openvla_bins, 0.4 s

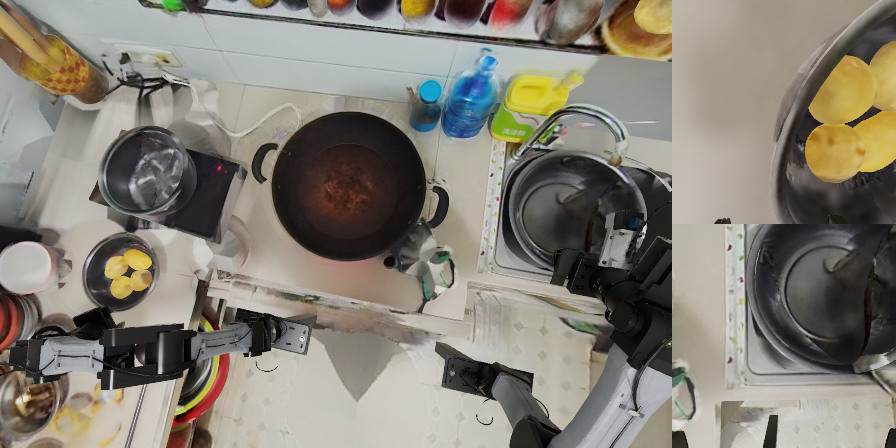R 448 64 690, 19 -31 93, 97 18 -14, 92. L -549 231 960, -3 -18 98, -35 -92 -18, 42. Camera 1042, -10 -20 -98

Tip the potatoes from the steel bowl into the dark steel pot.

128 128 128 128 128 128 255 129 122 157 128 128 129 96
